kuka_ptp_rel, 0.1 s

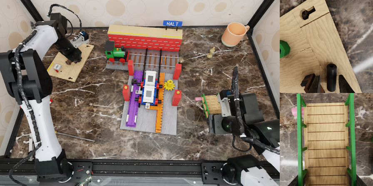R joints 13 46 28 -48 4 8, 182 -275 70, 38 4 -92, 6 -100 -1, 67. L joints 5 138 118 -57 1 46, 519 348 30, 20 0 -98, -64 -76 -13, 30. Camera -3 5 702, 43 3 -90, 1 -100 -3

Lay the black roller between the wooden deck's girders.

R: PTP_REL {A1 0.06, A2 0.00, A3 0.08, A4 -0.09, A5 0.04, A6 0.15}
R: GRIP(26.0)
L: PTP_REL {A1 -0.03, A2 -0.05, A3 -0.20, A4 0.18, A5 -0.01, A6 -0.03}
L: GRIP(29.7)
